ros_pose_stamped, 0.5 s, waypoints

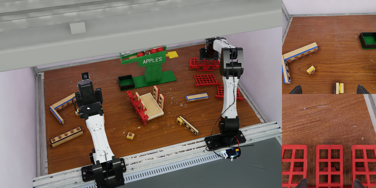R 537 -439 75, 48 -16 -86, -28 -96 3, 61. L 260 307 253, 86 -3 -51, -3 -100 2, 65. Camera -598 311 1164, 65 -19 -74, -27 -96 1
right_pose: {position: {x: 0.5372, y: -0.4391, z: 0.0753}, orientation: {x: 0.956, y: -0.131, z: 0.258, w: 0.048}}
right_gripper: {position: 0.0610}
left_pose: {position: {x: 0.2599, y: 0.3072, z: 0.2525}, orientation: {x: 0.868, y: -0.009, z: 0.497, w: 0.015}}
left_gripper: {position: 0.0653}

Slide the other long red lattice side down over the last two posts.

right_pose: {position: {x: 0.5595, y: -0.4446, z: 0.0463}, orientation: {x: 0.956, y: -0.127, z: 0.260, w: 0.038}}
right_gripper: {position: 0.0617}
left_pose: {position: {x: 0.2599, y: 0.3072, z: 0.2526}, orientation: {x: 0.868, y: -0.008, z: 0.497, w: 0.016}}
left_gripper: {position: 0.0662}
